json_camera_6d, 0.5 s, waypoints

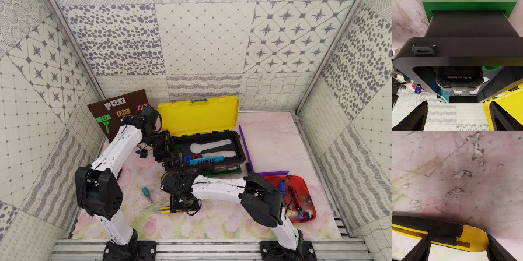R -56 337 847, -14 62 77, 98 1 17, 67. L -102 91 841, 54 46 70, -13 -78 61, 77. Camera 895, -2 -62 -78
{"right": {"position": [-0.056, 0.337, 0.847], "rotation": [-0.098, -0.788, 0.608, 0.985, 0.011, 0.173], "gripper": 0.067}, "left": {"position": [-0.102, 0.091, 0.841], "rotation": [-0.828, 0.426, 0.364, -0.132, -0.781, 0.611], "gripper": 0.077}}

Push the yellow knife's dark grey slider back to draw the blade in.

{"right": {"position": [-0.040, 0.337, 0.848], "rotation": [-0.099, -0.787, 0.609, 0.988, -0.003, 0.156], "gripper": 0.047}, "left": {"position": [-0.102, 0.090, 0.842], "rotation": [-0.828, 0.426, 0.365, -0.133, -0.781, 0.610], "gripper": 0.078}}
